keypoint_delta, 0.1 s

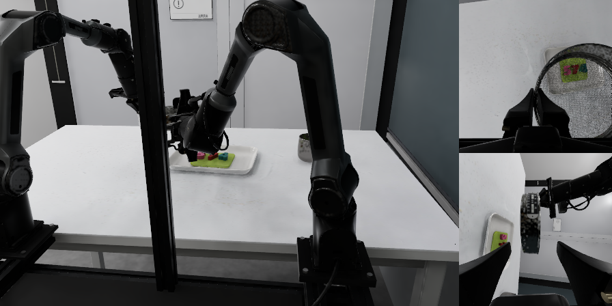R -114 261 886, -26 12 96, -7 -99 11, 77. L -246 286 1062, 20 93 32, 94 -9 -32, 7. Camera 442, 0 36 93, 100 1 0

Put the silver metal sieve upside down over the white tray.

R500500500500504500499495500 L500497499493500504507499499
